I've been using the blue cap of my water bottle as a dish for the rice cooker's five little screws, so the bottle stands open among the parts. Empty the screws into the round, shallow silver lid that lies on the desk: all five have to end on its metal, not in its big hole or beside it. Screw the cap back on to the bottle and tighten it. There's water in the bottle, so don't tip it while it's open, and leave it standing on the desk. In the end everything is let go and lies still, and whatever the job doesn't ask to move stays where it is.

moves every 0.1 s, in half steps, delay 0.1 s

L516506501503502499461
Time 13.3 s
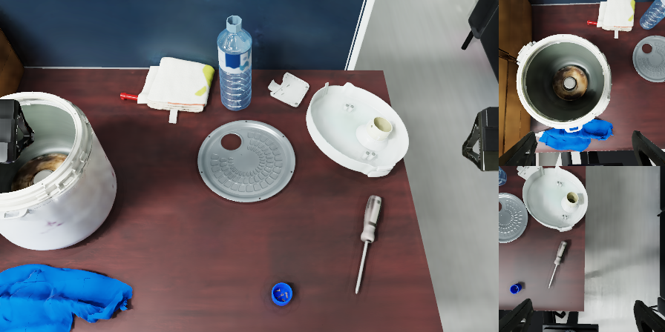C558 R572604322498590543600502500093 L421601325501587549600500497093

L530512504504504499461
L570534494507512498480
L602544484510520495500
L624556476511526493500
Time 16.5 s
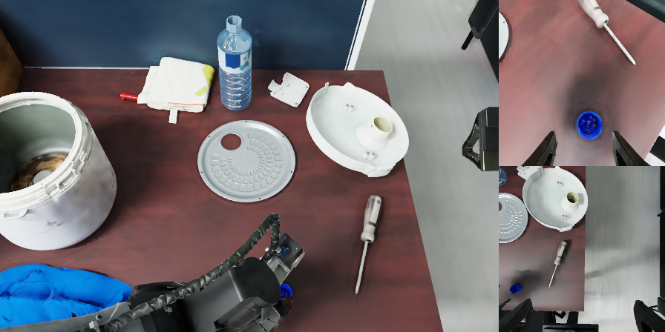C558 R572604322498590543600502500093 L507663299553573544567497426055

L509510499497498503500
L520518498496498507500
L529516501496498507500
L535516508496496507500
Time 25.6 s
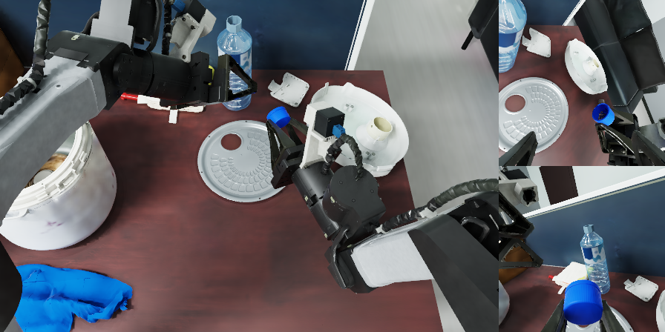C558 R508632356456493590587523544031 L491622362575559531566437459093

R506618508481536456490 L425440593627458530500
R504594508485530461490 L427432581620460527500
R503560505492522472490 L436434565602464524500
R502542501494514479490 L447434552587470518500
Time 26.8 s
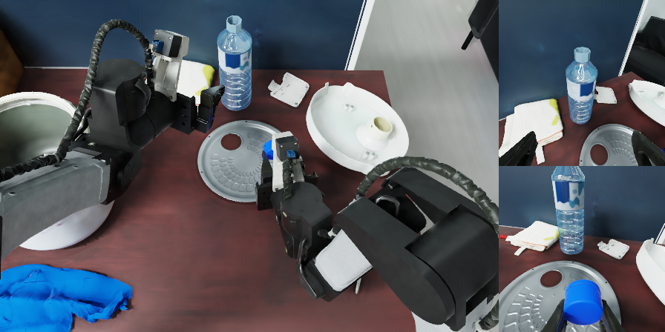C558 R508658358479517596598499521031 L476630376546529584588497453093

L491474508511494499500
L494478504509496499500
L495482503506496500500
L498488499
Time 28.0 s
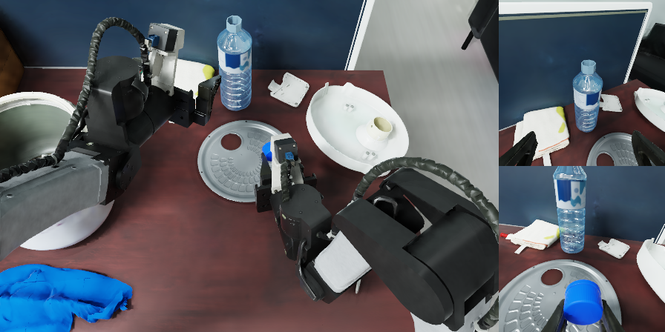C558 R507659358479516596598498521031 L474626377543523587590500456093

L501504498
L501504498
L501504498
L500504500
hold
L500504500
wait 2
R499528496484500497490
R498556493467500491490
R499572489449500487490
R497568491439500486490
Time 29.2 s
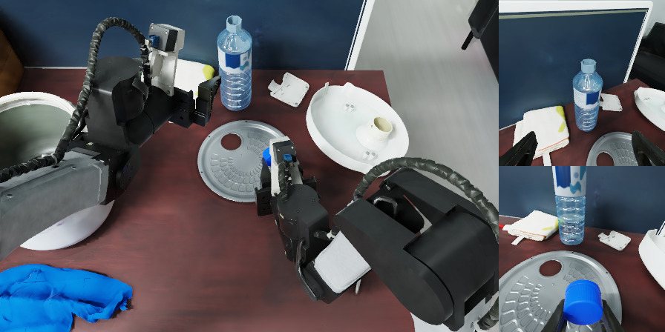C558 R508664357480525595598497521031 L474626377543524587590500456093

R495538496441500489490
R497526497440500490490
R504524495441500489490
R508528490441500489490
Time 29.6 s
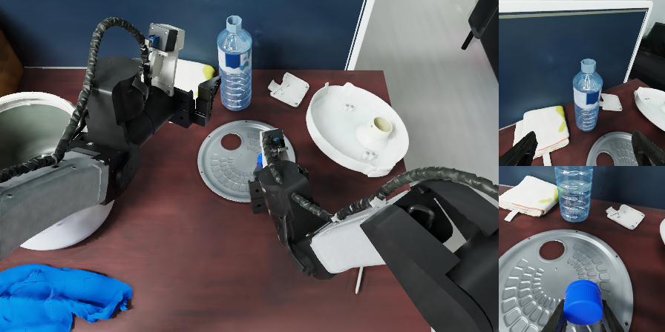C558 R505667358481548586597497523031 L474626377543524587590500456093

R515524488442502489490
R515518482444502490490
R515508482446502490490
R512502483448502491490
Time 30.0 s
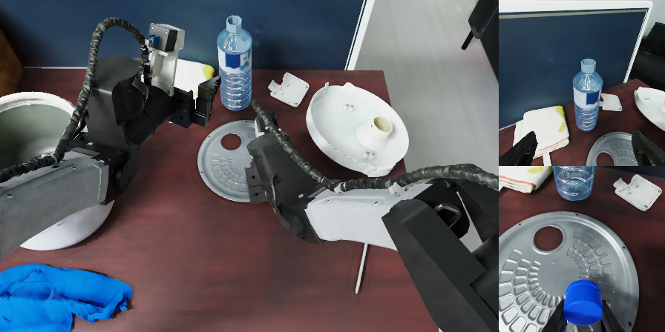C558 R505669359485568572597497523031 L474626377543524587590500456093

R516502478444502490490
R520512471439502488490
R523522461425502483490
R529532453417502478490
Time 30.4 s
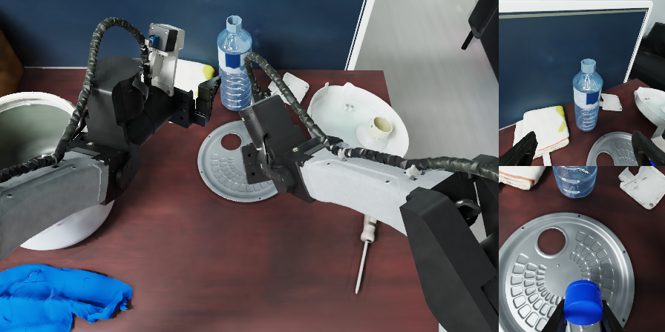C558 R504664361487580558597499523031 L474626377543524587590500456093

R529524453412502479490 L497502501
R530514449410502478490 L497506503497496501500
R525502456423504483490 L492516512496488507500
R524494460435504487490 L488526523494478511500
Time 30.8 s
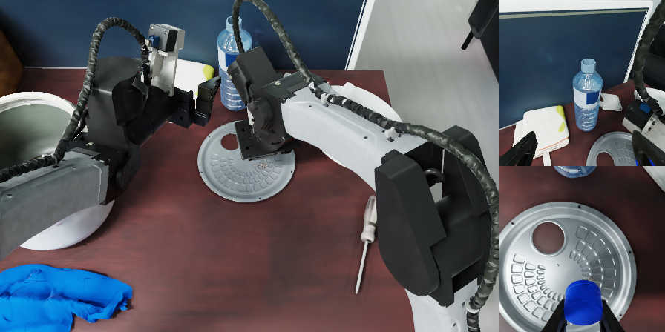C558 R503663364492595532597500523031 L474626377543524587590500456093

R525480443453502490490 L491544539497472516500
R528464436466500493490 L504558550500472519500
R530462422475500494490 L525572553502484513500
R528448423484498497490 L537572553508494507500
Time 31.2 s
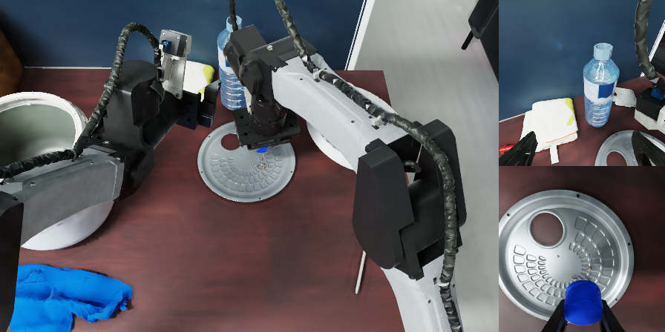C558 R504661362496599516597500523031 L474635381531531590594505466093

R523444436490500499490 L549562554513508494500
R518448451493500502490 L559552556516518484500
R511466466493500502490 L557540555518520479500
R511484468490500499490 L554530552516520476500
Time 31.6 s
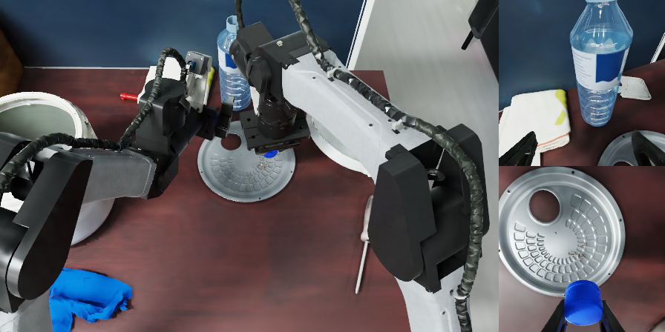C558 R506656357497599514597500523031 L478650387531533589593507465093

R510488470490500499490 L539514541513516479500
R510486472492500499490 L530502531512512483500
R510486472492500499490 L521490520511508487500
R509484473492500499490 L514488515508504490500
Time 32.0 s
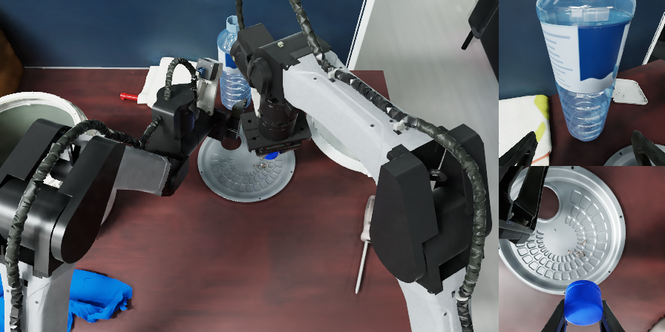C558 R507656356497599513597500523031 L485657393540527587591501458093

R507480479 L509492509505504491500
R505484485 L508496509504502493500
R503490492 L508498509504502495500
R501496498 L506500508502502494500
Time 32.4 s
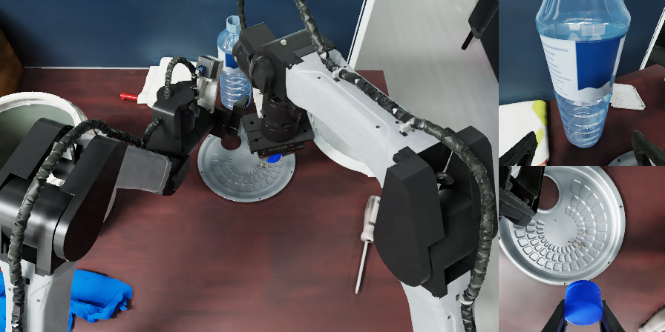C558 R508654353497599510597500523031 L486656393542524588590500457093

L504502506
R498498506 L503500503
R498498506
R498498506
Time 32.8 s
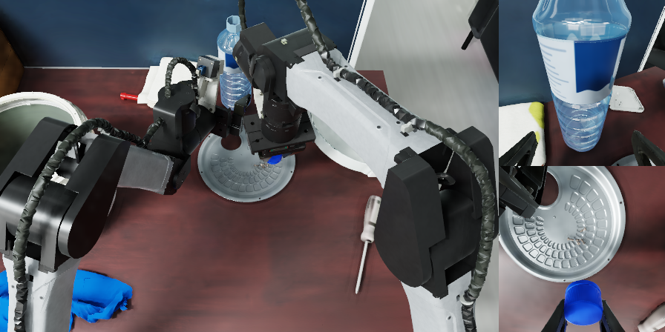C558 R508654353497599510597501523031 L487656394543523587590499456093

R499502504
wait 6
R501500496501494498490 L501502504
R502496494499486497490 L501502509502500501500
R501480477502464494490 L506502521504500499500
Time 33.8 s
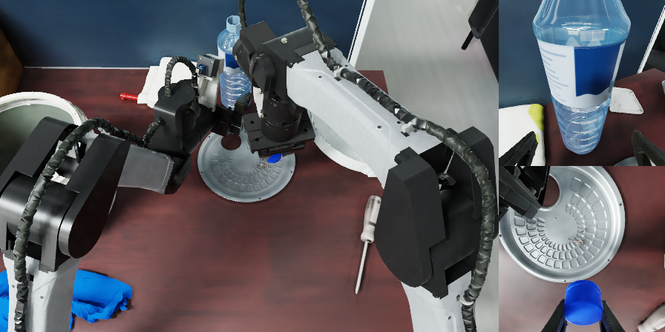C558 R508654353497599510597501523031 L487656395543522587590498456093

R502462463503442491490 L509502528
R501440446506422489490 L516502535507502498500
R504424432508408488490 L518500534507502498500
R508422425510402484490 L520504530507502498500
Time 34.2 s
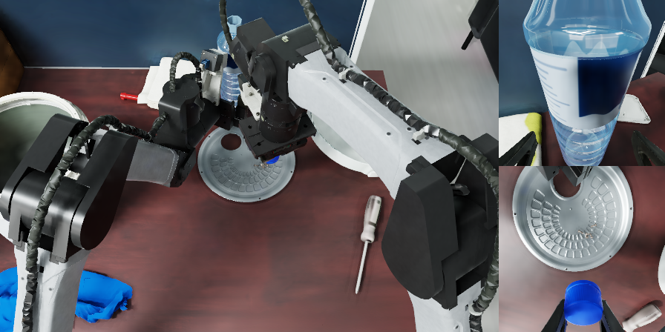C558 R507649350496599511591499542031 L488656399543520588590499456093

R511428423508398482490 L520504528506502500500
R513434424509398480490 L520502522504502499460
R513440424509398480490 L520498515504502499460
R516444421509398480490 L517500506503502499472
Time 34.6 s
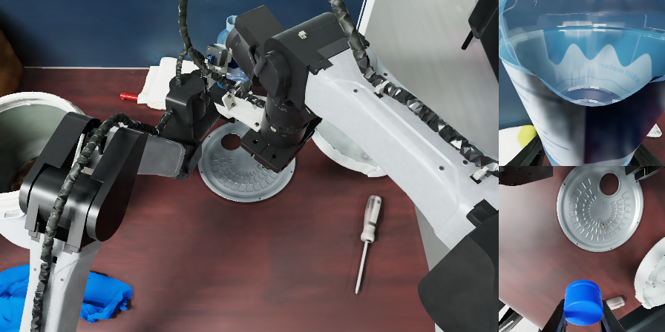C558 R506633338493598517557490581031 L491657405544517588590499456068

R516442421511396480490 L509500503502502501484
R516444421513396481490 L506500500502500501484
R514444420513396481490 L507500498502500501484
R514448420513398481490 L509500497
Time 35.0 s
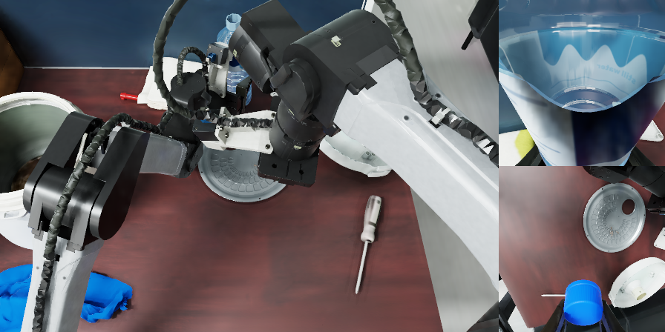C558 R507621326489597521512480597031 L491657406544516588589499455062

R514450420513398481490 L507500498
R514450420514400484490 L504498499499500502490
R513448422515402486490 L503496499
R509450429516412491490 L501482498
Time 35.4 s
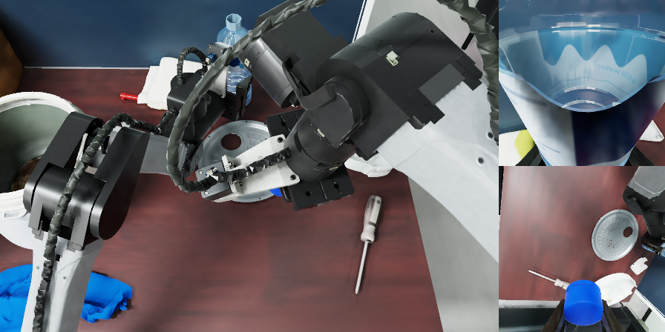C558 R508613317486596524471473592031 L491657406544516588589499455062

R507454435515420492490 L501468498497500501490
R503468448511438493490 L499450497
R501480460506452494490 L497432497
R500492475501468496490 L495424496
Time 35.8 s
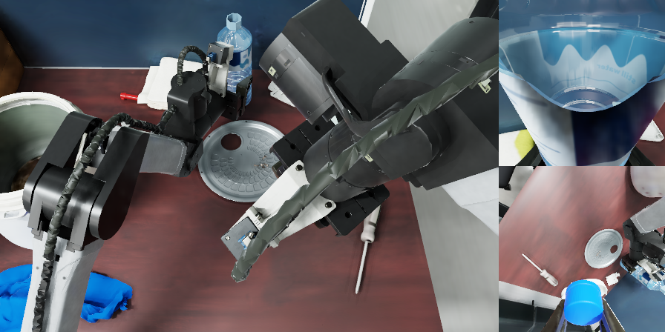C558 R510603307478594526437466569031 L491657406544517588589499455062

R499500483499478496490 L495416496504498499490
R499502489499486497490 L496416499509498497490
R499502491498490499490 L498416499512500496490
R499502491498492499490 L498416499515500494490
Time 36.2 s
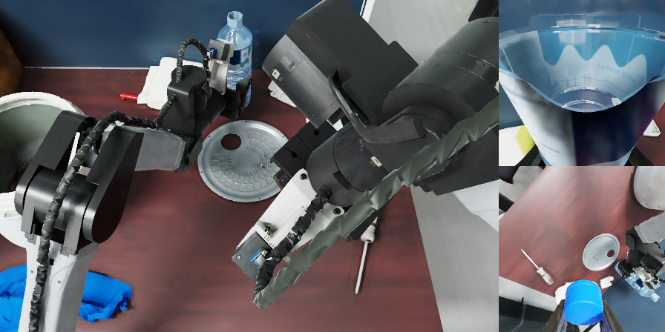C558 R510603305478594525430466563031 L491657405544523587589498455062

R499502491498494499490 L497416501515500494490
R498502493 L497416501515500494490
R499502496 L497416501515500494490
L500418500516500495490
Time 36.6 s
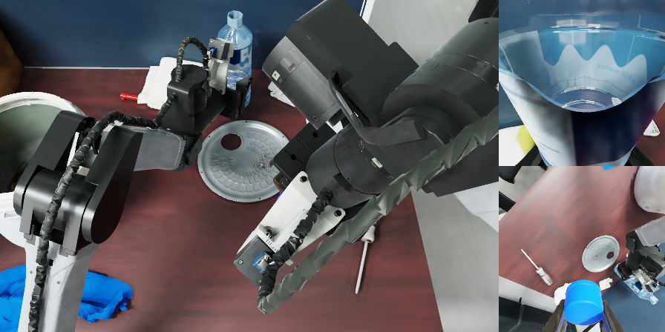C558 R510603304477594525429467562031 L491656405544523587589498455062

L500432500514500496490
L500458500509500497490
L500488500
L500506500
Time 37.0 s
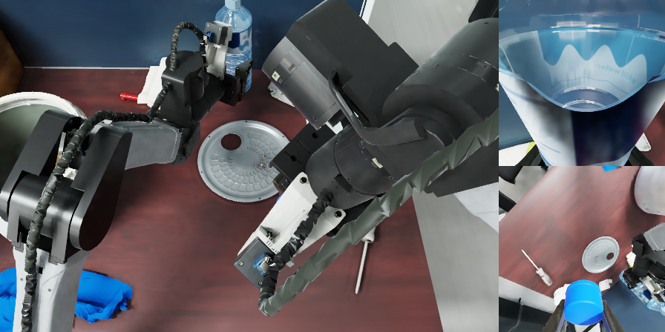C558 R510603304477594524428467561031 L491645405544516588589499455062

L500510500
L500510500
L500510500
L500512500
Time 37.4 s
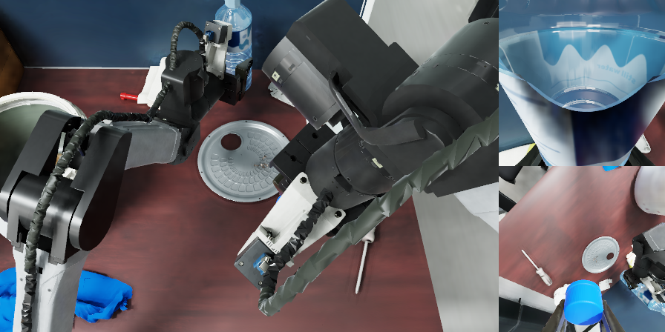C558 R510603304477594524428467561031 L491645405544516588589499455062

L500512500
L500514500
L500514500
L500514500
L501512498
L501510496
L504508480500504500490
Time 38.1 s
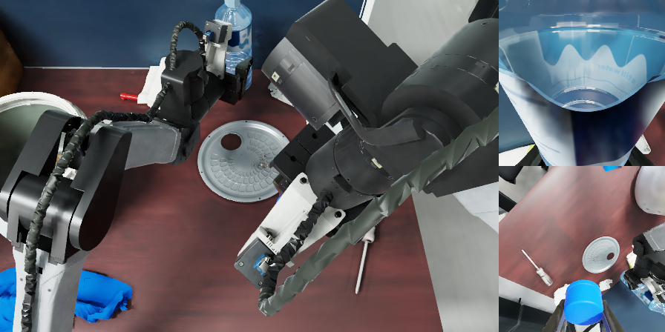C558 R510603304477594524428467561031 L491645405544515588589499455062

L506502468503506499490
L513494441504510499490
L523472419507514498490
L534444393512522496490
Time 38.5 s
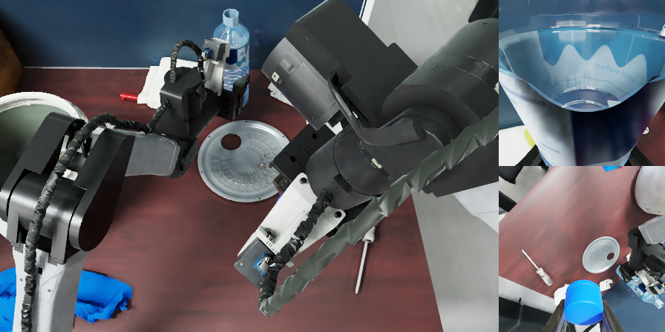C558 R510603304477594524428467561031 L490652401544519588589499455062

L543420379517526493490
L546418368520532492490
L548432362517538493490
L548448356513550494490
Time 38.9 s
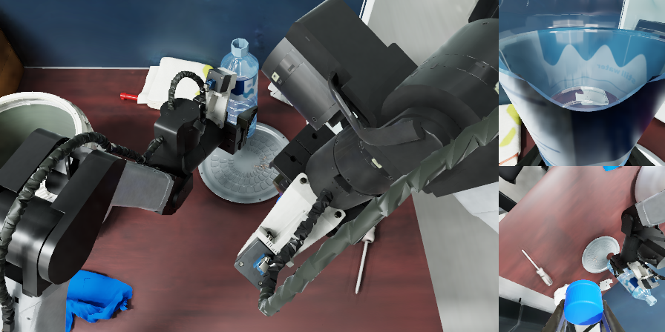C558 R510603304477594524428467561031 L494651379555520581583498445062

L548456351510560495490
L544458350510568495490
L543460348510574495490
L543464346510576495490
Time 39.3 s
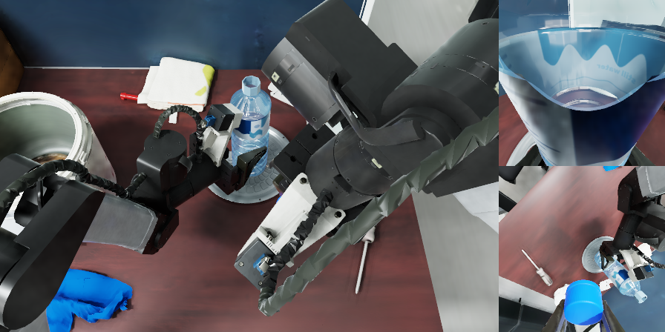C558 R510603304477594524428467561031 L499649357574519565566497425062

L541470341508578494490
L537476339508578496490
L536480335508580496490
L533488338508578496490
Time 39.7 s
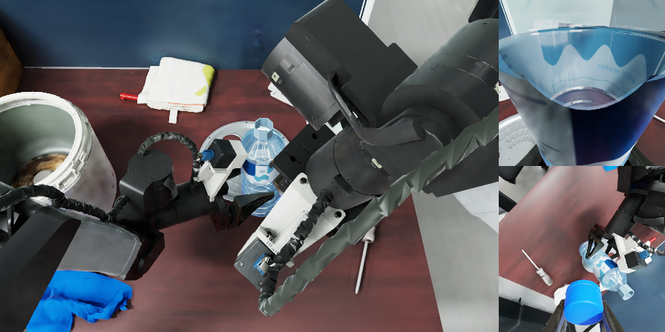C558 R510603304477594524428467561031 L503647338590517540541496409062

L530500341506576496490
L524516360503566497490
L517522379503556497490
R500512500497500497490 L511528411501542498490
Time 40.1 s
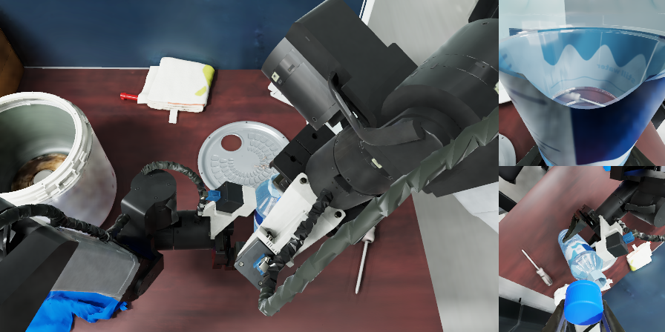C558 R510603304477594524428467561031 L508647314599514505505499400062

R497522501494500494490 L506538437497530501490
R497538501489500490490 L503540459495520503490
R496548505485500487490 L501534471495514503490
R494554504484500484490 L501532479495510503490
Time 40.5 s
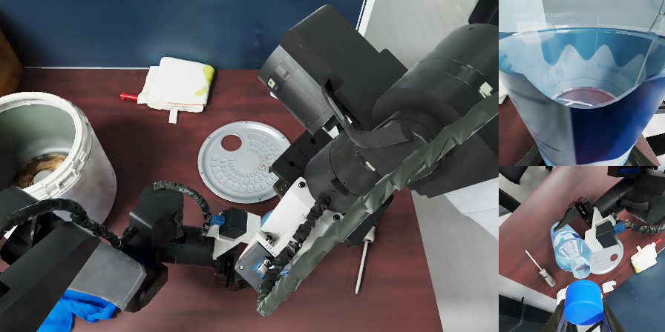C558 R510606303480596521427471562031 L509651307599513493493501400062

R492554506484500484490 L500532481495510503490
R494540504489500488490 L498532480492508504490
R494526504492500491490 L498528480492508504490
R494516504495500496490 L498520480492508504490
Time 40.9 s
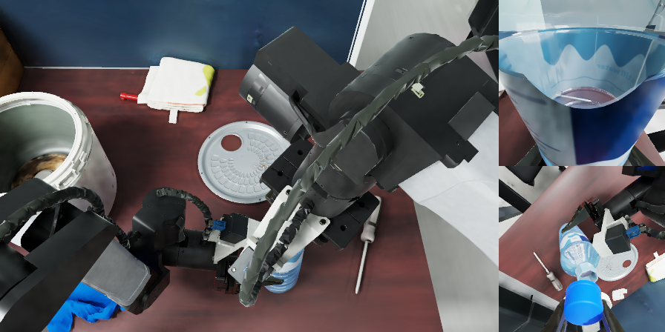C558 R510612303486598515426480564031 L509654306599513492492501400062

R494512504 L500516481492508504490
R494510504 L500514481492508504490
R494510504 L498516480492508504490
R494510504 L497516482491508503490
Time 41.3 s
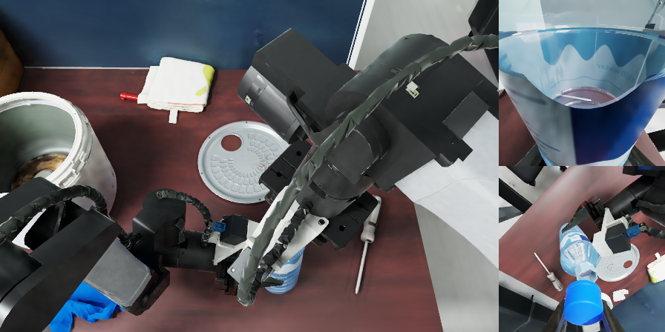C558 R510613304487598514426481564031 L509655306599513492492501400062

R497508503 L497516482491508503490
R497504501 L499514485492506504490
L500508487493504502490
L499506491495504503490
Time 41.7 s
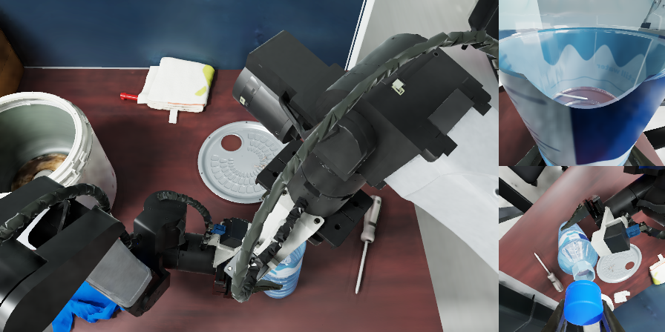C558 R510614304488598513425483564031 L509656305599513490489500401062

L499506497
L498504499
hold
L501500504
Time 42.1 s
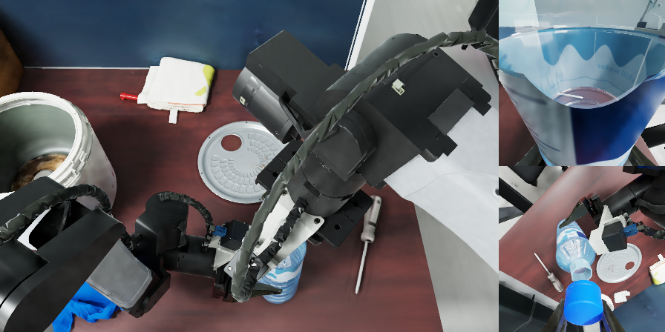C558 R510614304488598513425483564031 L509657303598514487488497401062

L501498504
L501498504
L501498504
L501498504
L501498503
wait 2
R499506502499500497504 L501498504
R499514504497500495500
R498528506492500491500
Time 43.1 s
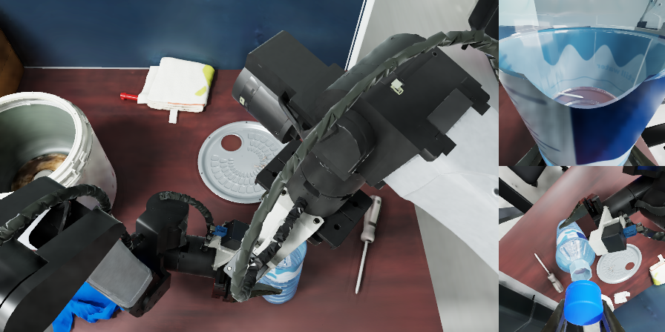C558 R509614304488599512425483564031 L509657304598514487488497401062

R501538509489502488500
R502542507488502485500
R503542505488502485500
R506536502489500488500
